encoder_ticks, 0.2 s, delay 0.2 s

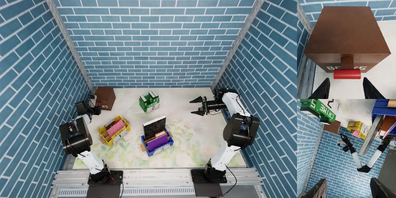R joints -12 108 93 -92 -69 52, 341 -224 255, 12 93 -35, -94 0 -34, 64. L joints 25 104 57 11 27 17, 461 438 113, 85 -11 -52, -12 -99 2, 52. Camera -130 60 895, 65 -1 -76, -1 -100 1
1906,3272,3109,1006,1263,2644,64,2334,3228,2693,2168,2359,2247,52

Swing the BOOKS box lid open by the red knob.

1906,3272,3109,1006,1263,2644,64,2319,3247,2722,2180,2347,2240,51
